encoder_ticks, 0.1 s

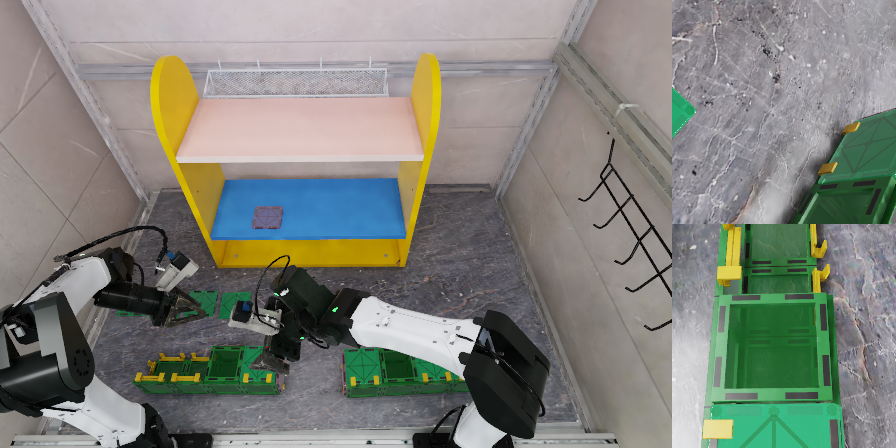R joints 58 94 66 -20 -24 -20, 170 103 171, -2 74 -67, 100 -2 -4, 92. L joints 19 95 59 -68 49 64, 261 258 134, 10 -78 -62, -67 -51 53, 47. Camera -123 -52 888, 64 0 -77, -1 -100 -1
2711,3116,2797,1824,1774,1824,92,2263,3127,2724,1272,2605,2780,47

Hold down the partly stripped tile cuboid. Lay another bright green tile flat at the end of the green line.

2714,3136,2771,1827,1767,1826,93,2257,3013,2667,1161,2545,3144,47
